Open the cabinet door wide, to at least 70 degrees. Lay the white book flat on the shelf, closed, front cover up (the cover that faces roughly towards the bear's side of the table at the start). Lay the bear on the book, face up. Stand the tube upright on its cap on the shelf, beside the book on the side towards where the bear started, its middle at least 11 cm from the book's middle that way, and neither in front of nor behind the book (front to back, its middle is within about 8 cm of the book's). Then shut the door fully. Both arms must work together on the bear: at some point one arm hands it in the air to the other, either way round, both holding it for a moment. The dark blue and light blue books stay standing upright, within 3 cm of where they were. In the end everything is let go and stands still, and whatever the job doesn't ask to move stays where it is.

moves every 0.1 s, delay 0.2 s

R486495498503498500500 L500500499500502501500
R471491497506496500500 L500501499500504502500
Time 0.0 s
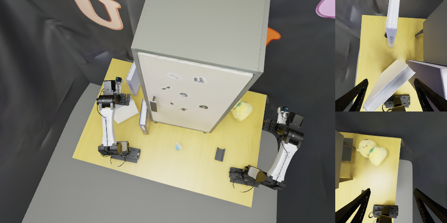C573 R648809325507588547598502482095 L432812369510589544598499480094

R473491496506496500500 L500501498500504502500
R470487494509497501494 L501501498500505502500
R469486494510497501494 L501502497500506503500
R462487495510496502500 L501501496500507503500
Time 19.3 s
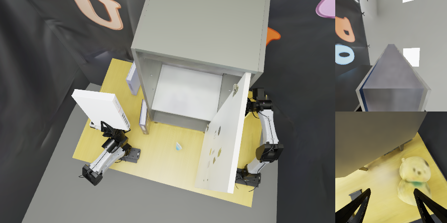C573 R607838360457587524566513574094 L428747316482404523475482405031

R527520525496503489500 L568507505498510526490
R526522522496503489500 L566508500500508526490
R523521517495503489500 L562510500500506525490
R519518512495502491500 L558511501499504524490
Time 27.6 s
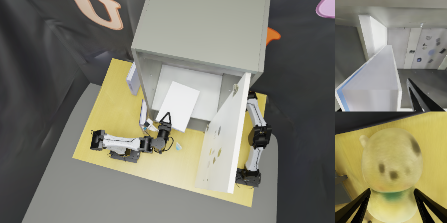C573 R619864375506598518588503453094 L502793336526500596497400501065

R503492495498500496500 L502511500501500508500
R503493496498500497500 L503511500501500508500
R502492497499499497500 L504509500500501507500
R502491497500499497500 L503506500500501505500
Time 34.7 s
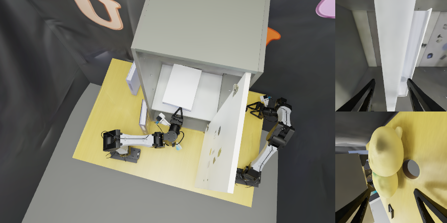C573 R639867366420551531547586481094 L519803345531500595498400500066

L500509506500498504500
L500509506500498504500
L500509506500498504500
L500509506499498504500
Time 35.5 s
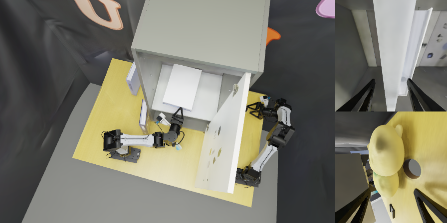C573 R639867366419550531546587481094 L519803345531500595499400500066

R489502503500502499500 L494509492500498504500
R478505506500503499500 L489509477500498504500
R481502507501503499500 L489509478500498504500
R475495517505504497500 L487511468501501509500
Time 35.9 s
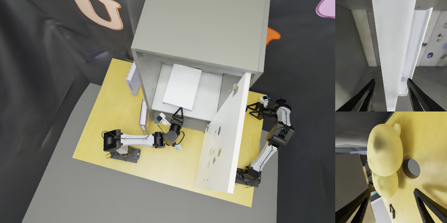C573 R638869365419550531545587478094 L519803345530500595499400500066

R472493523506505497500 L483511464503503512500
R476493520506505498500 L483510468503503512500
R478494523506504498500 L487516472505505516500
R481496523505504498500 L491522477507506519500
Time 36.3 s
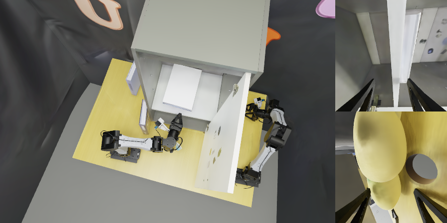C573 R627872366420551532544586475094 L517806334535501594508400498066

R482497521505503498500 L493532476508508523500
R480499520504502497500 L496533473509510524500
R482501518503502497500 L497531472509511523505
R485503516502502496500 L497531473510511523505
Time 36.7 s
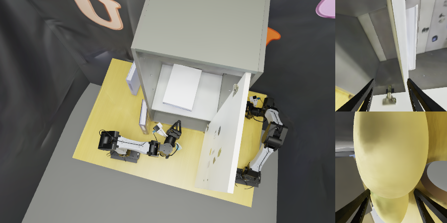C573 R621872370419548534542587476094 L515815328541502591528405490066

R488504513502502496500 L497531472510512522500
R490505512502502495500 L497531472511512522500
R493505509501502495500 L497532471511513522500
R496505507501501495500 L497534471511513523500
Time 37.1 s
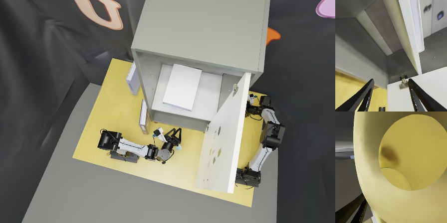C573 R617872373419547535541588477094 L515823322549504587545413479070

R497505505501501495500 L497535472512513523500
R498505504501501495500 L496537473513514523500
R498505504501501495500 L494537475514514524505
R498505503501500495500 L493535476514514523505
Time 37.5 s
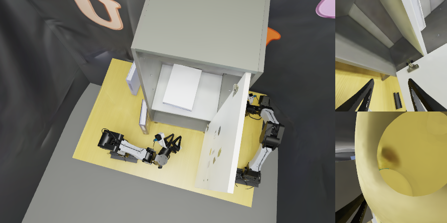C573 R616872374420547536541588477094 L514834313560507580560430461070

R498505503500500496460 L492532477513514522500
R499505502500500497460 L491533477514514522500
R501503501500501498460 L490535478514515522500
R502502501500501499460 L488538478515515522500
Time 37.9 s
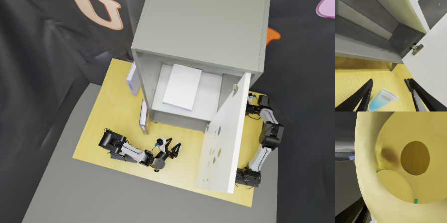C573 R615873375421549536544587478083 L513842307567511573566447447075

R502501500500501500460 L487537480514515521500
L488533482512513518500
L489526486510511515500
L491523489510509513505
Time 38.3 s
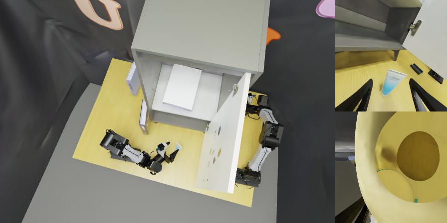C573 R615873375421549536544587477083 L510852301574517565566470431075

L491522492509508513505
L492521494509507512500
L493517495507507510500
L492516495507506509500
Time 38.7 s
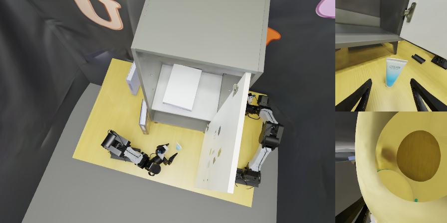C573 R615873375421549537544587477083 L508858299577521560563484424079

L493515496506506509500
L495514497507506509500
L495514498507506509500
L495513498506505507500
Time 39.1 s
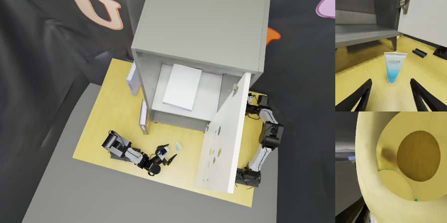C573 R615873375421549537544587477083 L508861297578525557560494420079

L495509498503503504500
L495505499502502502500
L495503500
L495503500
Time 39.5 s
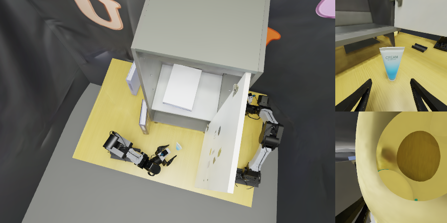C573 R615873375421549537544587478083 L508864297579527555557500418079

L494503500
L495502500
L497501500
hold
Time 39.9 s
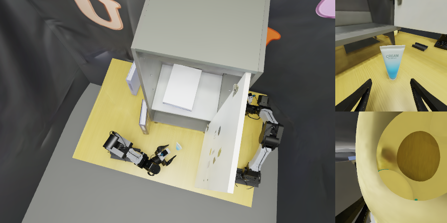C573 R615873375421549537544587478083 L507865297579527555557502418079

hold
hold
hold
hold
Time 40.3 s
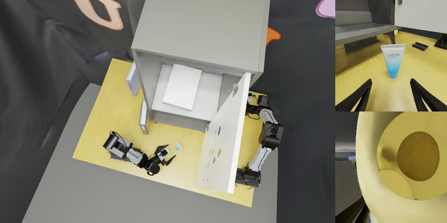C573 R615873375421549537544587478083 L507865297579527555556502417079

hold
L504501504
L510504507
L518508510
L523511511
L522506506
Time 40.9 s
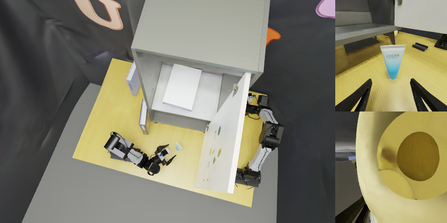C573 R615873375421549537544587478083 L508865298579527556557503418079

L524500501497503497500
L525497499497504496500
L524499500497503497500
L521502501498503498500
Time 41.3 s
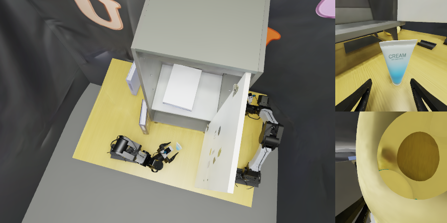C573 R615873375421549537544587478083 L512869302577528557558505419079

L517500499498503498500
L516500499498503498500
L516500499498503498500
L516501501498503498500
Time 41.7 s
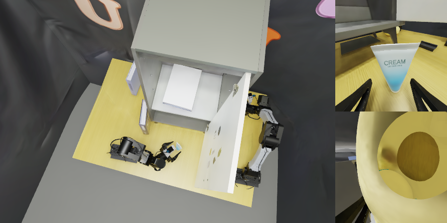C573 R615873375421549537544587478083 L515870303578527557558504419079

L516502501498502499500
L514501500498502499500
L512499498498502498500
L509500497498503499500
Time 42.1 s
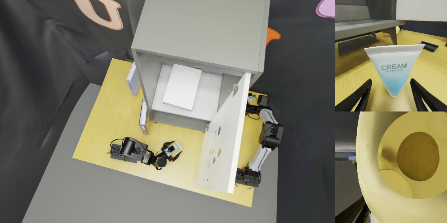C573 R615873375421549537544587478082 L518871305578527557558503419079

L508500498
L507501498
L507500499499502499495
L506500498499501499495
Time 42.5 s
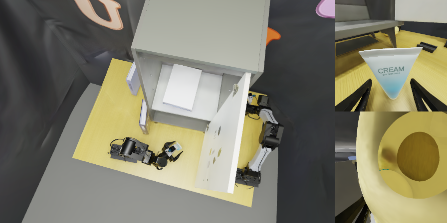C573 R615873375421549537544587478082 L519871304578527556557503418079

L505499498499501499492
L503499499499501499492
L501500500500500500492
L500500501500500500492
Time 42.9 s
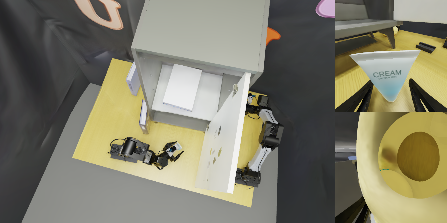C573 R615873375421549537544587478082 L521871304579527554556501417069

L499501500500500500492
L499501500500500500492
L499501500500500500492
L499501501500499501492
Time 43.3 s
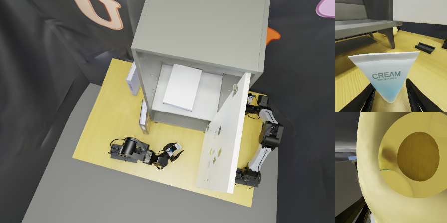C573 R615873375421549537544587478082 L521871304580527554556501417058

L499501501500499501492
L499500501500500501492
L499500500500500500492
L499500500500500500492
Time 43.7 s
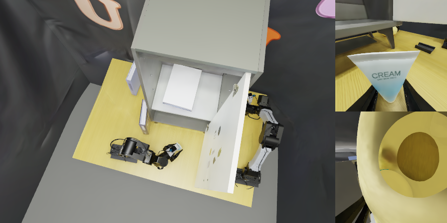C573 R615873375421549537544587478082 L521871304579527554556501417046

L499500500500500500492
L499500500500500500492
L499500500500500500495
L499500500500500500495
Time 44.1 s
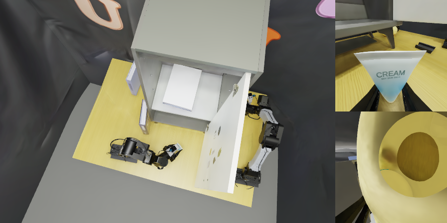C573 R615873375421549537544587478082 L521871304579527554556501417042

L499500500500500500506
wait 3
R499493497500499497490 L500491501
R498487494500499495490 L501483501501499499500
R497478486499499492490 L504470502
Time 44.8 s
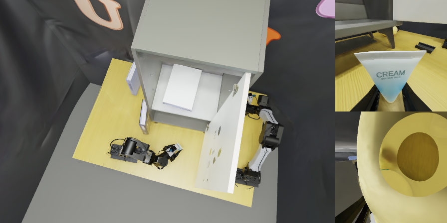C573 R615873375421549537544587478082 L520871304579528554556502417041

R494471480500499490490 L508460503501498497500
R490469474500497491490 L514454506501498497500
R486467471501496492490 L518452508501498497500
R485465472503495494490 L517455509
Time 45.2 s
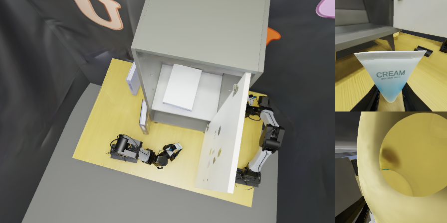C573 R615871369427559534552581472082 L521863304580526555556501417041

R484466471503495496490 L517457508502499501500
R484468470504494497490 L517457507
R483470470503494498490 L517456508501500500500
R482472469503494498490 L516454509
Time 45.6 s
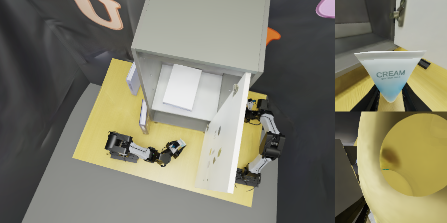C573 R612865357432568529561574470082 L526849307579524557559499419041

R482472470503494499490 L515453509
R481473469503494499490 L515450508
R481473469503494500490 L515448507500501499500
R481474469503495500490 L514448507
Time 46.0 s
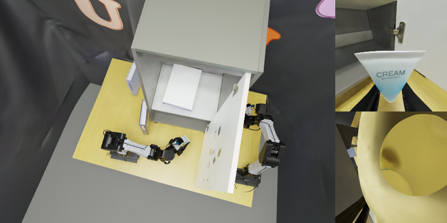C573 R609861345436573524567568470082 L531837310578524558560500420041

R481475469503495500490 L512447508
R481475468502495501490 L510447508
R480476469502495501490 L509446508500501498500
R480477468501496502490 L508445508500501497500
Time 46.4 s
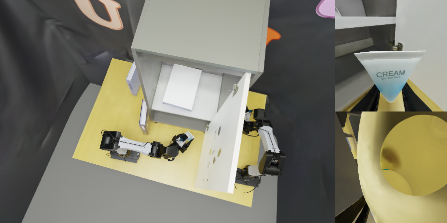C573 R604858333439577519572564473082 L535824313577525558560500420041

R480478467501496502490 L507444508500501497500
R480478468500497502490 L507445509500501497500
R480478468500497502490 L507445510
R479479467500497502490 L509448511
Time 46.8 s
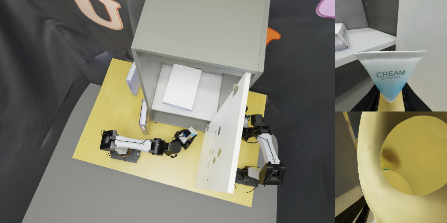C573 R600854321441579515576561476082 L538810316577524559561499420041

R480480467500498503490 L510453512500502500500
R480481466500498503490 L513460517
R480481466499498503490 L515464521499502502500
R480481467499497504490 L516466523
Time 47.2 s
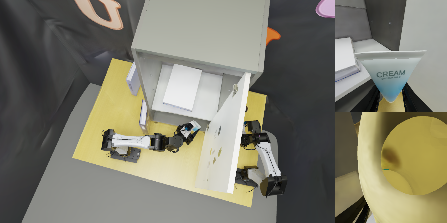C573 R595850307443582511579558480082 L540792321578523559561497421041

R480481466499497504490 L518470526499502502500
R480482465499497505490 L518475530499502502500
R480482466498498505490 L518479532499501502500
R481481466498498505490 L518485534500501502500
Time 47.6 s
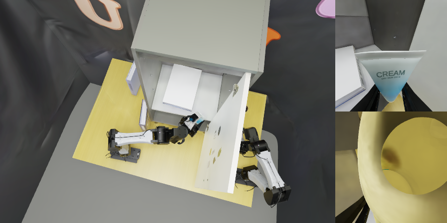C573 R591848296444583507581556484082 L545784329576525560562497422041

R481481466497497506490 L518489534501502502500
R482481466497497506490 L518491536501502502500
R483480465497497507490 L520491537
R483479465497497508490 L522490536502502499500
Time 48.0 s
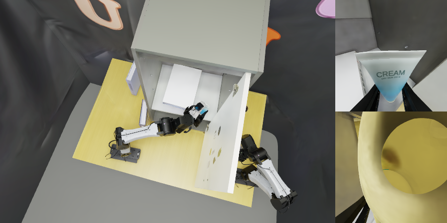C573 R586845282444583501583555491081 L550782344573530561565499424041

R483479466496497508490 L523490534503502499500
R484479466495496508490 L523493527503503498500
R484479468495497508490 L521494521503503497500
R486480479496499508490 L515494512503503497500
